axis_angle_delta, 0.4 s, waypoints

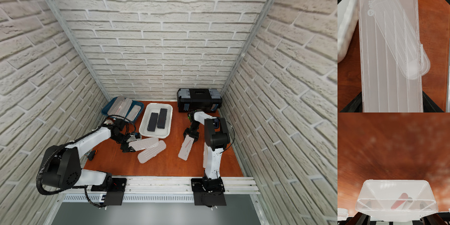R 290 -225 24, -39 19 -90, -44 -90 0, 68. L 223 181 84, -6 -51 -86, -98 -14 16, 79. Camera -47 -57 800, 63 0 -78, 0 -100 1

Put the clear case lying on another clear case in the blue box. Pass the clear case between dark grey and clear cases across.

right position: -2.4 9.2 7.7; rotation: -0.05 -0.11 -0.99 17.6; gripper: 4.5
left position: 6.1 4.1 8.1; rotation: -0.03 -0.30 0.95 14.1; gripper: 5.2
